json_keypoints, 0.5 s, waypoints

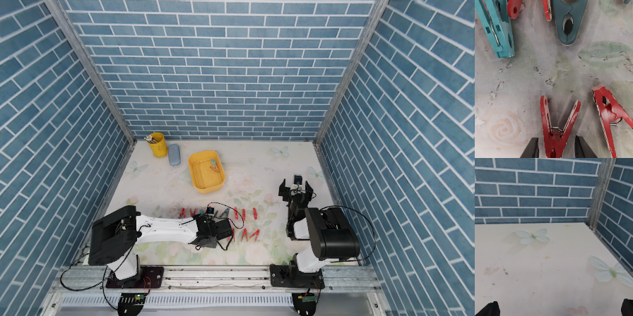R 359 -341 128, 97 -22 -13, -20 -97 11, 92. L 147 57 23, 30 9 -95, -13 -98 -14, 29. Camera -127 -67 879, 64 -1 -77, 0 -100 1
{"right": {"points": [242.8, -315.5, 144.2, 370.2, -286.8, 122.1, 347.6, -396.0, 134.5]}, "left": {"points": [110.8, 46.1, 136.5, 144.3, 33.3, 19.4, 150.5, 81.6, 26.2]}}

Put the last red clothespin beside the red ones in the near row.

{"right": {"points": [242.7, -315.7, 144.2, 370.1, -287.0, 122.1, 347.4, -396.2, 134.5]}, "left": {"points": [109.9, 49.0, 138.7, 146.4, 37.8, 22.2, 152.6, 86.8, 30.2]}}
